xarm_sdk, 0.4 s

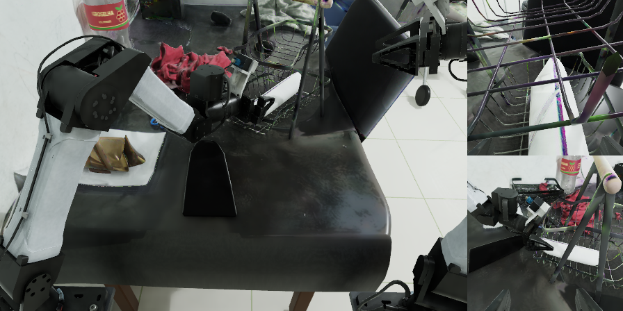R 374 -269 289, 35 88 -33, 93 -38 0, 55. L 497 -55 107, 71 -68 -18, -70 -72 -2, 87. Camera -184 -3 560, 71 1 -70, 2 -100 1
right.set_servo_cartesian([373.6, -268.6, 289.4, -179.2, -71.0, 67.2])
right.set_gripper_position(496)
left.set_servo_cartesian([497.4, -55.3, 107.1, -174.2, -79.6, -49.8])
left.set_gripper_position(781)

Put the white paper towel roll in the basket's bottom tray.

right.set_servo_cartesian([373.3, -268.5, 289.4, -178.8, -71.0, 66.9])
right.set_gripper_position(502)
left.set_servo_cartesian([476.6, -36.7, 116.1, -182.7, -79.1, -41.5])
left.set_gripper_position(789)
